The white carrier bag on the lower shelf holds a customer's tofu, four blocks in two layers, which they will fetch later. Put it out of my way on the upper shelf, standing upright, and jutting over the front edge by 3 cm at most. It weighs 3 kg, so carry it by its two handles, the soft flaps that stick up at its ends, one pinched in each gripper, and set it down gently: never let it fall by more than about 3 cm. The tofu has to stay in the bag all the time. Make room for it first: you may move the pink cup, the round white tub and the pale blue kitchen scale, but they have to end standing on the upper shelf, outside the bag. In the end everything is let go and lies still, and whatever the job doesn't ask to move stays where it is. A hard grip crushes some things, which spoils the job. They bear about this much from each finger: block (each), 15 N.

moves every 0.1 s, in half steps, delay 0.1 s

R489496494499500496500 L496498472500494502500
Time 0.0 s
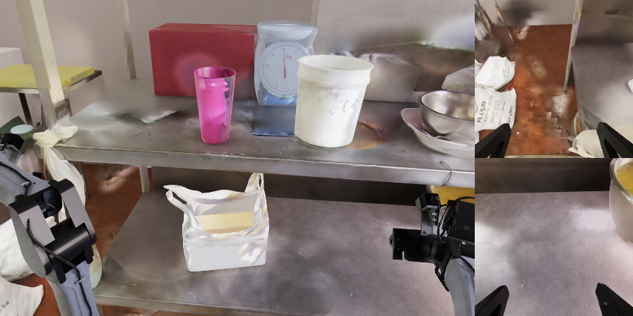C527 R602636415502555584600504494092 L370610437505558582599506490092

R476492489501502492500 L492498447498488502500
R469490482501504490500 L500494421499484504500
R468488474502506488500 L512482405499482508500
R477492469502510486500 L530478401499484508500
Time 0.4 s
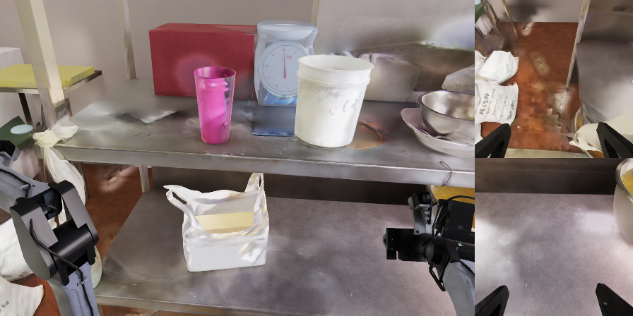C527 R597634414501553585600501498092 L368612430499558581600506497092

R492502475499512490500 L533482433499490506500
R496506474497514490500 L546492441496492503500
R496502472499514490500 L560500441496492499500
R485500470501510490500 L570502427496490499500
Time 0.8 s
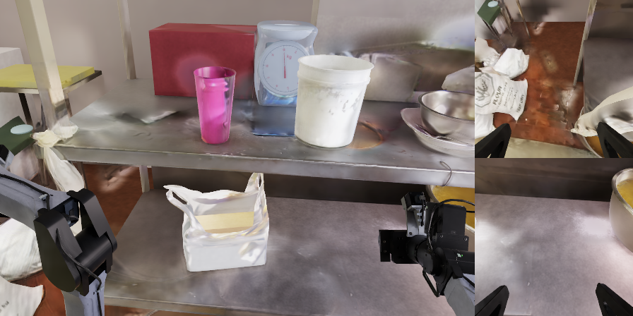C527 R593631411505551586600496497092 L371609419490558581599511504092

R489496467502510490500 L583498433496492501500
R495494466504512489500 L595500446496496501500
R497492466506514489500 L601506457
R507498477503514492500 L572508469495498497500
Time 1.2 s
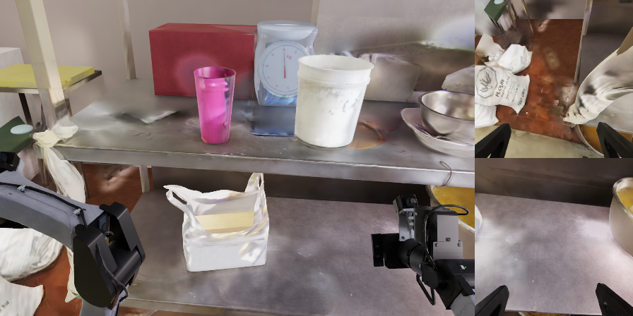C527 R587629407506547588600491498092 L382608410485558580599514509092

R511496476505514491500 L573512477495500495500
R513492476505514491500 L580518482495504495500
R504486473509510491500 L596522482495508493500
R507488479507510493500 L579512486497506494500
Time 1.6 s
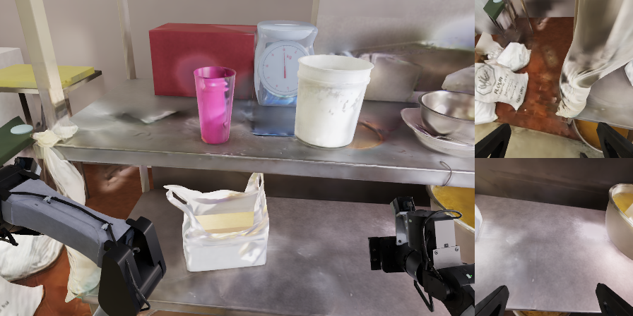C527 R585628404508544589599488497092 L392610406484559579598515508092

R511482480509512493500 L581514490497510492500
R513476480509512493500 L586520491497514490500
R507468479513510492500 L600526491494516489500
R513470482511510494500 L577520491496510488500
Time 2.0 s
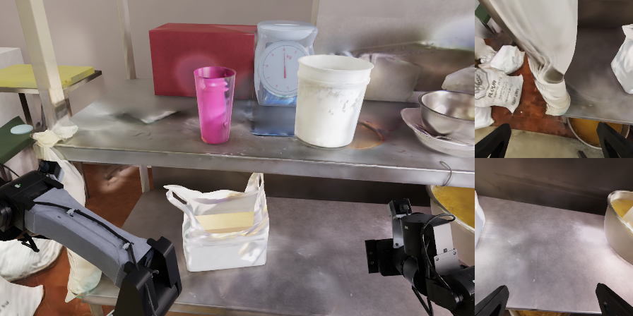C527 R583627402508541591599485498092 L404611406489559580599516501092

R515456482516512496500 L579518490496514488500
R516442484518512497500 L584522492496518488500
R510432482522510497500 L592530493494526485500
R508418483524510498500 L600528489494530485500
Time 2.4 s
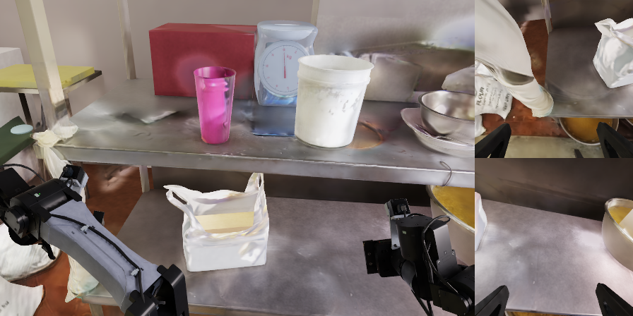C527 R581623401508537593598482499092 L416613405499559581598515490092

R508412483526512496500 L597524488494532485500
R514426486520514497500 L575520489494524487500
R514424488520516497500 L569514488494524487500
R514420486522516499500 L567510488494526487500
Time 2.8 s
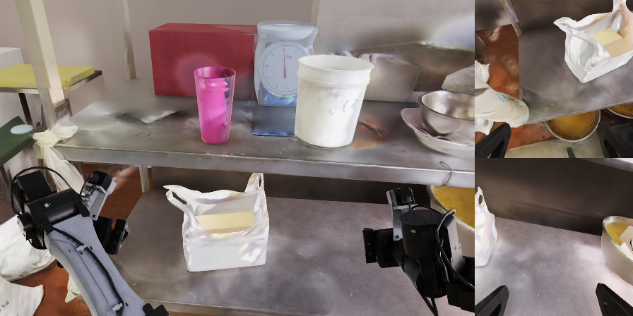C527 R578612399505526596598483499092 L429616405517560578595511471092

R512428488520512499500 L557508490496524488500
R514422486520512501500 L555502488499524490500
R514412486521514503500 L557496488501526492500
R506408485521510505500 L561492487503528492500
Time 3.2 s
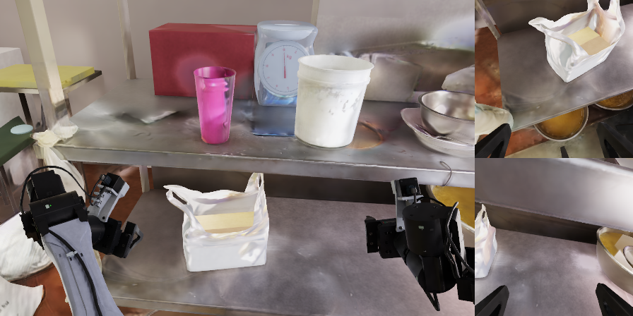C527 R577602397505518598599483498092 L438617405531561573590506457092

R504406487517508506500 L560484485505528491500
R504408489515510508500 L557476488505528491500
R501410492513508508500 L557472488507526493500
R488416498511506506500 L558460485509528493500
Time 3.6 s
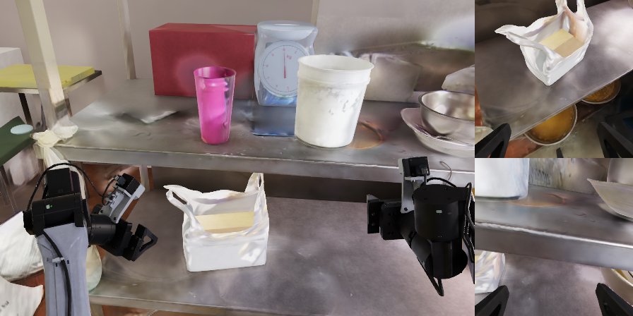C527 R573588395502510599599488499092 L447617403546560566581503441092

R478420503509506507500 L557448486513526492500
R473422506507506507500 L551442486515522492500
R453420513505504507500 L558426481517526489500
R440418521503504508500 L563412477518530487500
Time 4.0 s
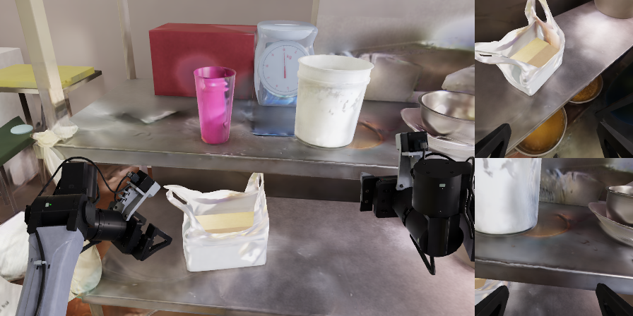C527 R568577396501506600600492499092 L457613400559557557569501428092

R426418531503502510500 L569394472522532485500
R416424537501502510500 L569388474523530480500
R428440535501500510500 L558392481521522479500
R444448532502498512500 L547394489519514479500
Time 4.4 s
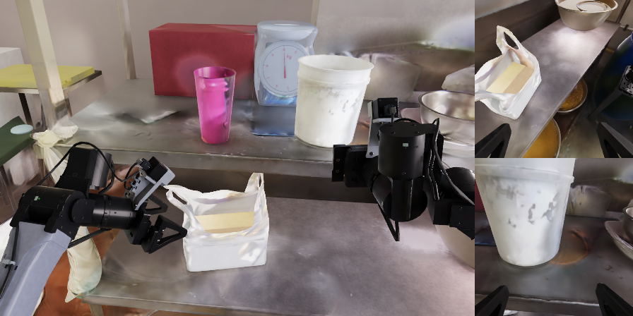C527 R554565401502506600600494498092 L468600393575547547551504414092

R458460528502498512500 L538394494519508479500
R473462520504498514500 L531390502521502477500
R482466515504498514500 L524386509523496474500
R484474514503498510500 L518382513522490472500
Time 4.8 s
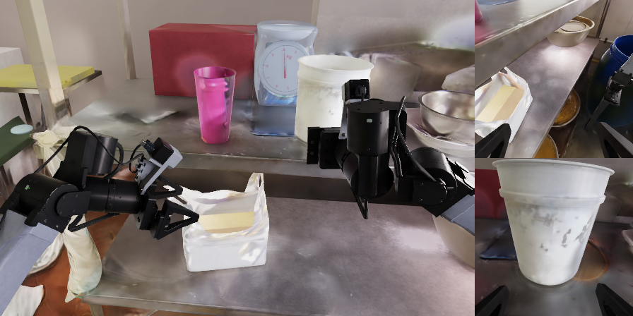C527 R545560406501506600600496499092 L475587391583537542543506410092

R492478511503498508500 L509376523524482470500
R497482507503498506500 L499376533524474468500
R501486504 L491388538522470470500
R502486502 L482390543522466469500
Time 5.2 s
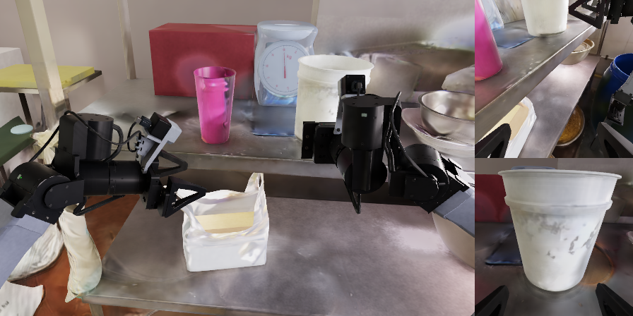C527 R543559407501505600600499499092 L478574392585524547547509412092

R504488501 L475388548521462467500
R504488501 L474404540518466471500
R504488501 L472400543518464469500
R502490502 L469398549518462469500
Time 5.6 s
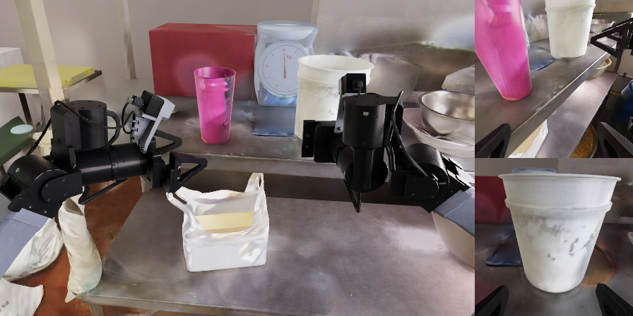C527 R543558407500505600600499500092 L476564398579513560560509420092

R500496502 L472410543516466471500
L481420549513470476500
R496502501 L487430550511472478500
R498504500 L493430552509474480500
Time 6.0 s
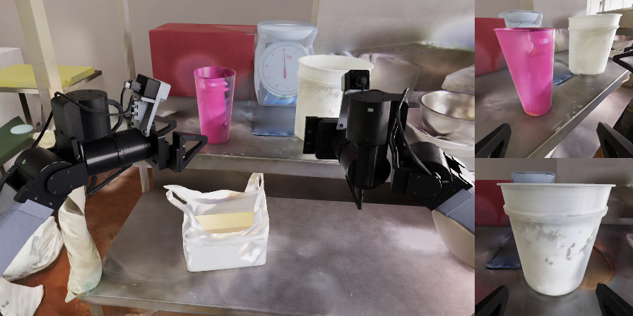C527 R544557407500504600600500500092 L474557405570505571571507430092

L493436548509476480500
L490440530510482482500
L490446518510488484500
L493448509510492486500
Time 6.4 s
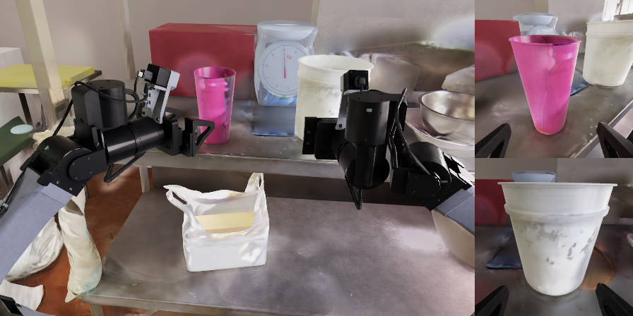C527 R544557408500504600600500500092 L476555413564505577577505436092

L495452509508494489500
L497458508508496489500
L499460508507496491500
L499462508507496491500
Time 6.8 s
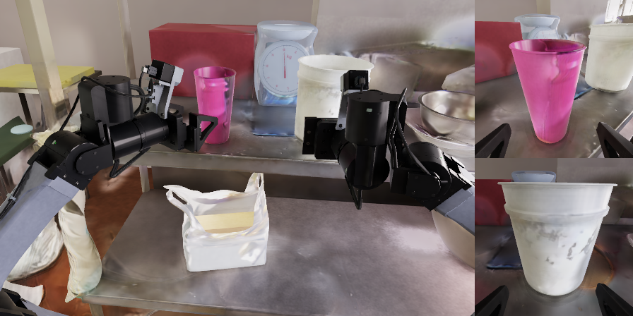C527 R544557408500504600600500500092 L478554415563505577577505437092

L499460506509498491500
L494462503509496491500
L492460497508498489500
L489456494510498488500
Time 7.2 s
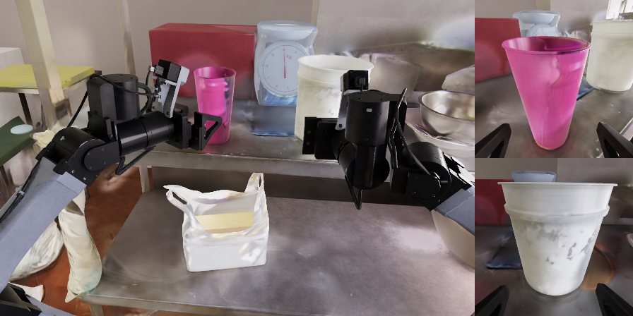C527 R544557408500504600600500500092 L479555417563507577577505437092

L489456492510498488500
L489456492510498488500
L489456492510496488500
L489460492508498489500
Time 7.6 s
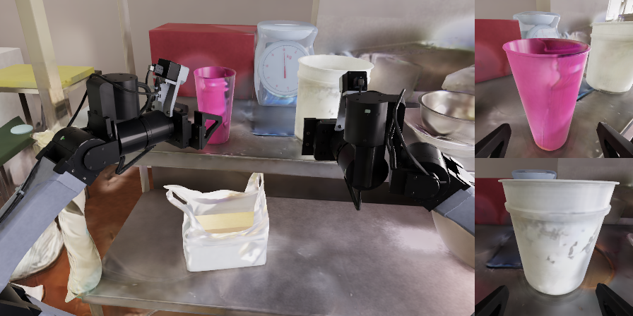C527 R543558408500505600600499500092 L479553417563505577577504437092

L491474495507498493500
L494488499
hold
hold
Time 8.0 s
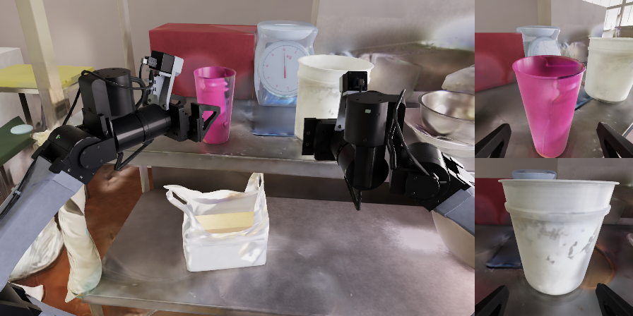C527 R544558408500505600600499500092 L479549416563500578578503437092

L498504502
L498504502
L500504502
L500504502
L500504502
L500504500
L500504500
L500504500
L500504502
L500504502
L500504500
L500504500
L500504500
L502506502
L502504502
R500498514498504500500 L508500515496500503500
R502496530496506501500 L516494526495500505500
R503494548496510501500 L530492542491502507500
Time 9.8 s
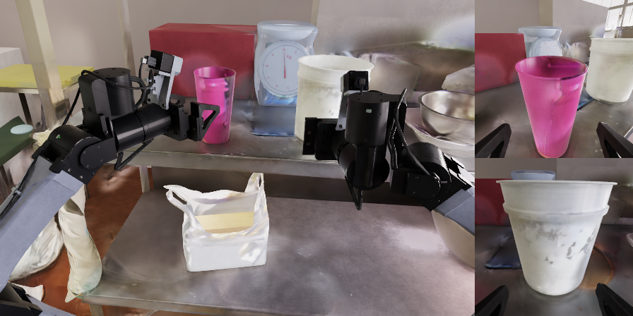C527 R544557408502505600600500498092 L478549417562499579579503438092

R501496559494510499500 L544498554489504510500
R503500560493510497500 L543510548489504510500
R505502560493512497500 L539516535489506508500
R513504561493516497500 L524512513493506505500
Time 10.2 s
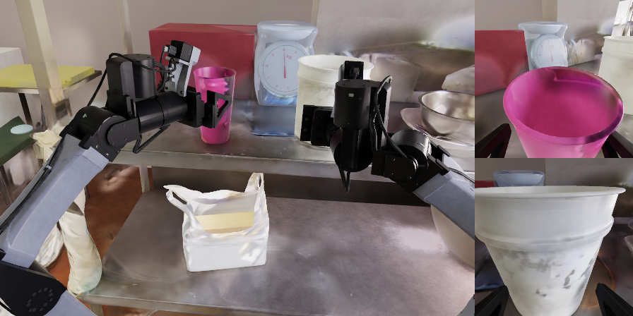C527 R546556418510506599599502490092 L485549428560506580580504440092

R519504562495520497500 L509492493498506500500
R530504568495520497500 L504486485502506498468
R537504571495520497500 L504490487502506500468
R543500574498516498500 L504494489500506500482
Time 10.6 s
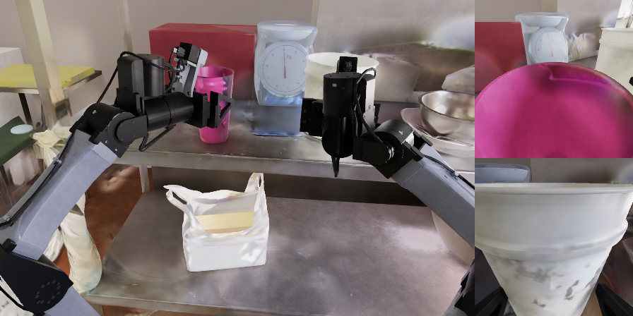C527 R550557428521507597598501479092 L486550430560509580580504440074

R545498574498510498500 L504492489500506500491
R532496556 L504492489500506500491
R528490552500502500500 L505482493504504497491
R524490551 L506476497505504495490
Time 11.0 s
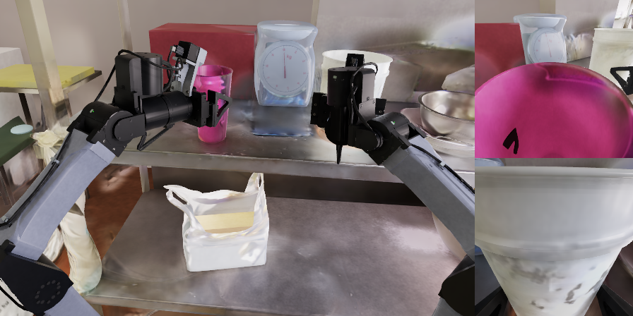C527 R559558439530509595595500470092 L486549428561509579579503438070

R526490555502500498500 L506474499505502495490
R517492544 L504476501505502495490
R509490537502498498500 L502476502505500495490
R507488533 L502478502505500495490
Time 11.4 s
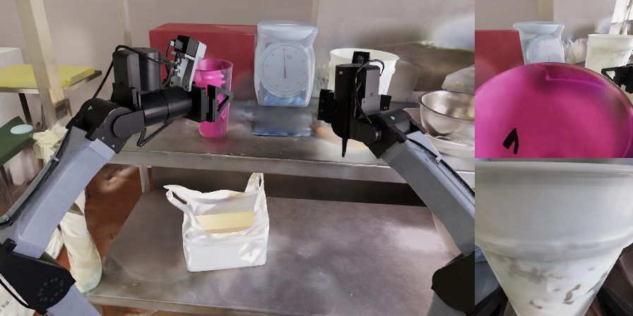C527 R564558445532510594595500468092 L486546428562506578578503438070

R511486533504500499500 L502480502505500495490
R508488529 L502480502505500495490
R506488525 L502480502505500495490
R506488525 L502478502505500495490
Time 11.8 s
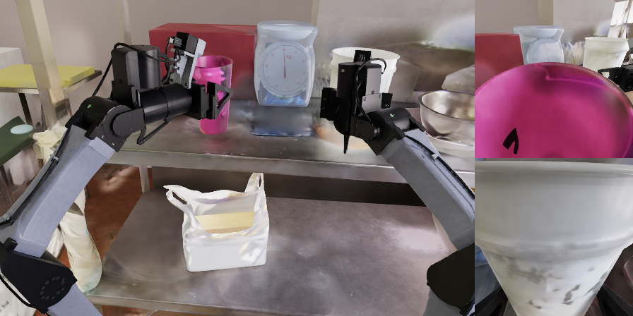C527 R567559449532510594595500467092 L486544428562505578578504438070

R508486525504500499500 L502480502505500495490
R510486525 L502480502505500495490
R505488521 L503484504503500495490
R502488516 L503486504
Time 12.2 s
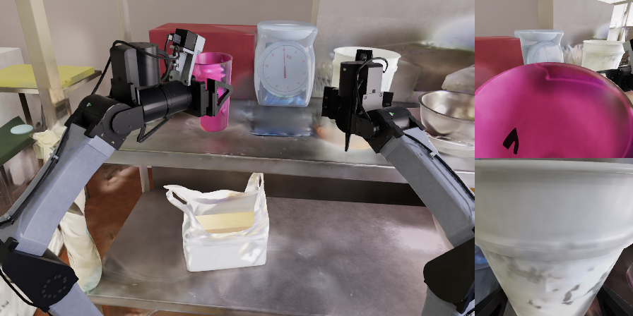C527 R568559451533510594594500467092 L486543428562503578578504438070

R498488512 L503488504
R498488512 L502490502
R498488512 L502490502
R498488510 L502492502
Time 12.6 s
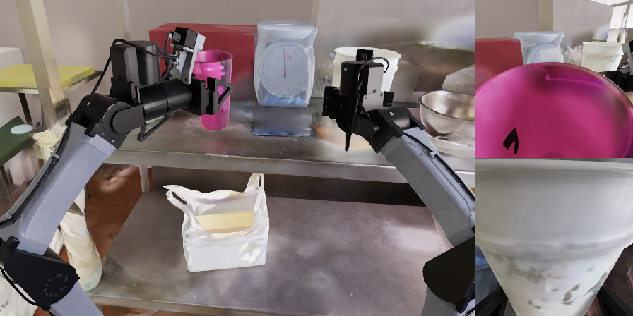C527 R569558451533510594594500467092 L486542428562502578578504438070

R497488508 L502494502
R499490504 L500494502
R500492502 L500494502
L500492500
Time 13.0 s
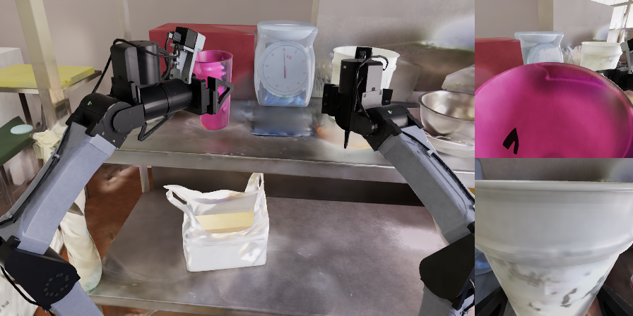C527 R568557453533508594595500467092 L487542428562502578578503438070

L500494500
hold
hold
hold
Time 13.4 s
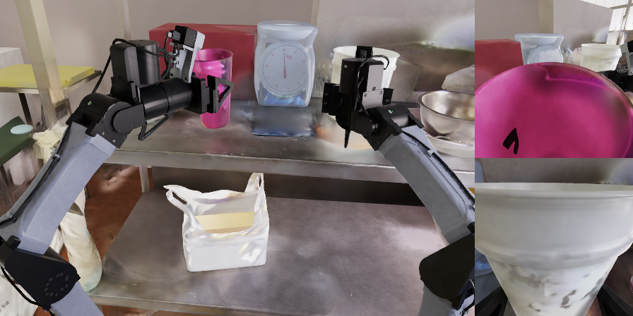C527 R568557453532508594595500468092 L487541428562501578578503438070

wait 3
R493498481 L482502517500492500490
R484492462 L463502534500486500490
R477486439 L441504551500478500490
R474480419 L434506560500476502490
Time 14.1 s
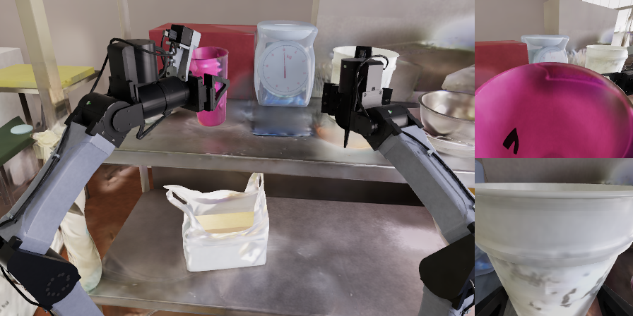C527 R567557452532508595595500468092 L483541431558500581581503442070

R485476409498506500500 L441506555500478502490
R496474402498508500500 L444508557498480502490
R499478399498508500500 L442508557498478502490
R500488405498506498500 L441504553500478500490
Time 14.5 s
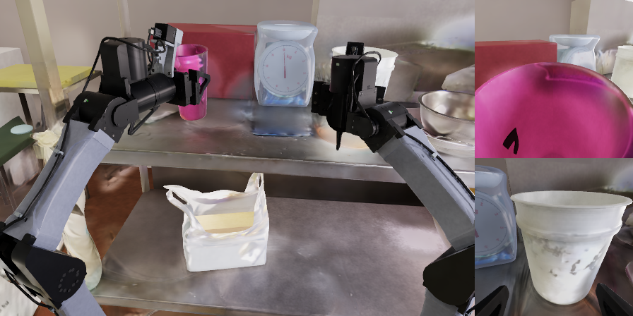C527 R559553443528507596596500472092 L472541440546501589589503454070

R495496410495504497500 L441498551502478500490
R489502413495502497500 L437494552504478499490
R484510421495498495500 L437494552504478499490
R479516424495496493500 L437494552502478500490
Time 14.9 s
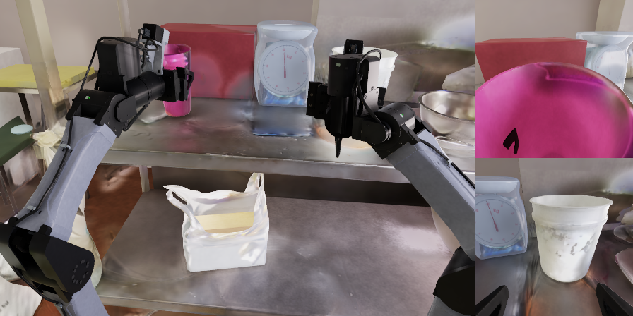C527 R553550431524506597597501476092 L462543450534502594594503466070

R479522426495494491500 L435494552502478500490
R476526433495494491500 L437492550504478499490
R473534437494492489500 L435498552502476500490
R469538440496490486500 L433500554502474500490
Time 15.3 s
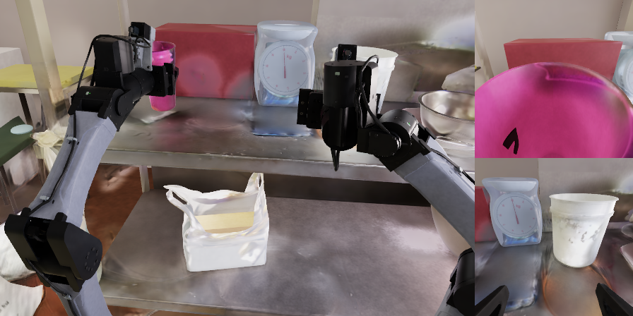C527 R545551422516506599599500484092 L452543459522501597597503478070

R471536442496490488500 L435498550500474500490
R471530444499488492500 L439512541496476501490
R476526447501490494500 L450522532492480501490
R479528451501490494500 L457532523490484501490
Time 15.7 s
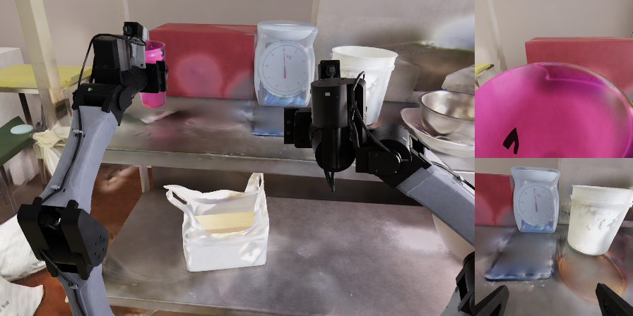C527 R536557414505507600600495495092 L445544466513502599599503487070

R491520463501496496500 L466528517490488501490
R495516468501498496500 L474532514490490501490
R500516472501498496500 L480536513488492502490
R500518472501498494500 L482538515486492502490
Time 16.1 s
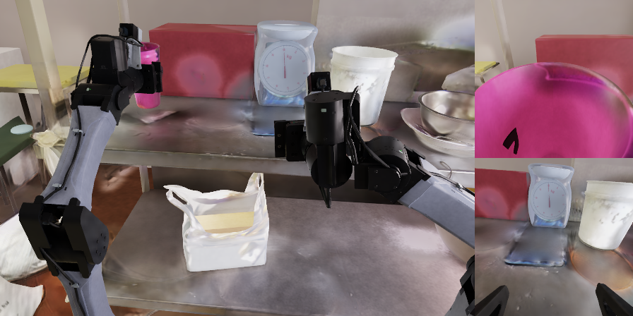C527 R532559409499507600600494501092 L442545468510503599599503490070

R504516475501498494500 L482542515486492502490
R507514477 L484544514486492502490
R507514479499500496500 L484546513484492502490
R507514479499500496500 L484546513484492502490
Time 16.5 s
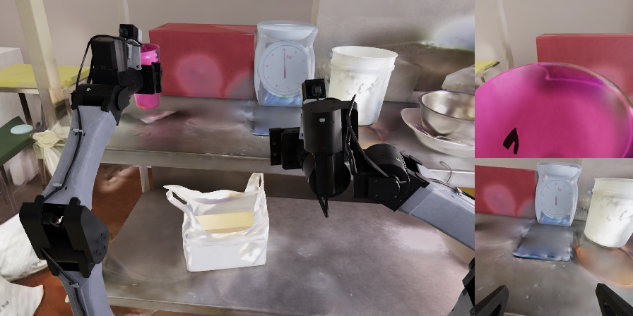C527 R528561407495507600600493505092 L441546468510504599599503490070

R505516479499500494500 L481546511484492502490
R507516481499500494500 L481546511484492502490
R512516484 L482546513484492502490
R516514487501504496500 L483542511486494502490
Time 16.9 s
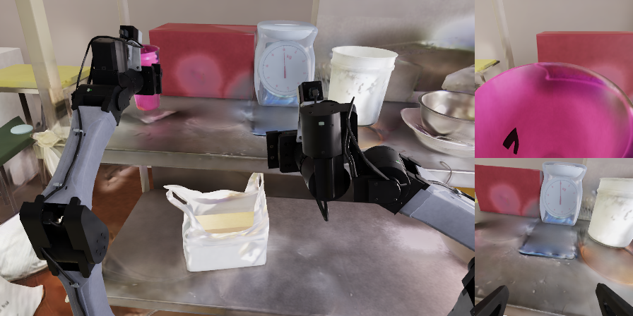C527 R527562405493507599599492508092 L441546469510505599599503490070

R516512487501504496500 L485540510486494502490
R518508487 L485540510486494502490
R518504487 L487538508486494502490
R517504491 L489536508488494502490
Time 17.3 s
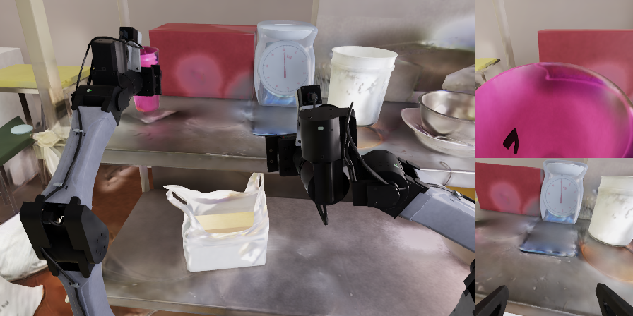C527 R527563404493507600599492508092 L440548469509506599600503491070

R512504496 L491526505490496501490
R504504499 L494514503494496503490
R498504500 L494514503494496503490
R496504501 L494514503494498501490
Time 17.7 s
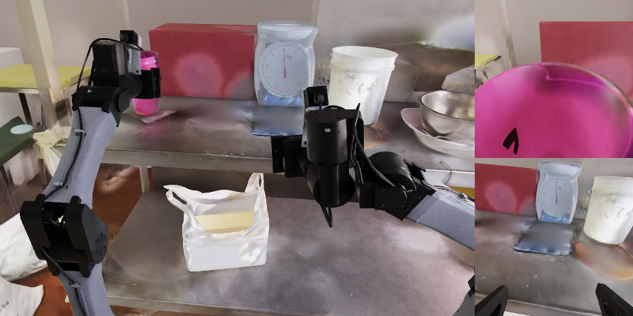C527 R529563404495506600599491506092 L440550470508508599600503492070

R496504501 L496514503
R496502501 L498514502
R498502498 L498512502
R498500500 L498514502
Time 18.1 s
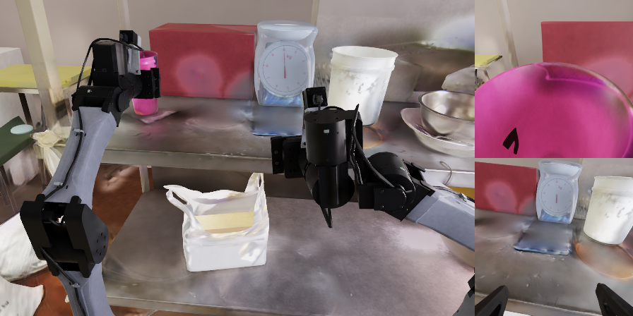C527 R529563404495506600599491506092 L439550470507509599600503493070

L498512502
L500512502
L500512502
L500510502
L500508502
L500508502
L500508502
L500508502
L500508502
R496516488498496500500 L502506502498500500522
R496532474496492503500 L502506502498500500522
R494556458494488503500 L503496477500500500516
R498572448495486505500 L505466451510502501500
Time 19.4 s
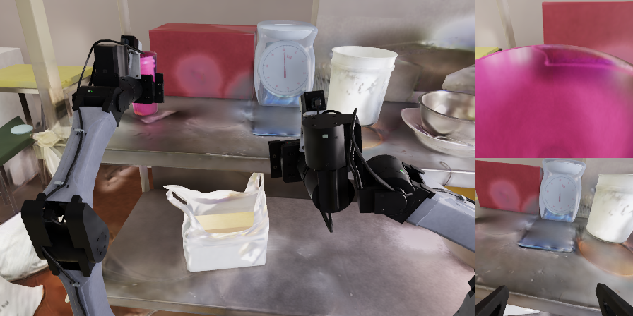C527 R528565402493507600599491508092 L439554470506515599600503493090

R508556458495492507500 L504466445510502499500
R514552472497494508500 L503458423510502499500
R517548481497496508500 L503448411514502498500
R515558480497494507500 L503438396516502498500
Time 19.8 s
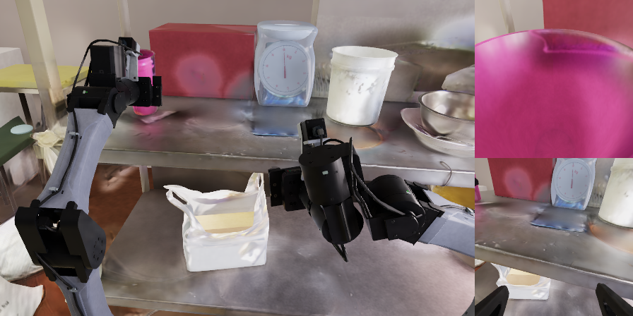C527 R526576395484510598598491517092 L438555465506519598600504493091

R510532484498496510500 L504432415520502497500
R507530491496496513500 L517424411526506496500
R505536495496496511500 L529424407529512494500
R505548495495492509500 L539422395531514493500
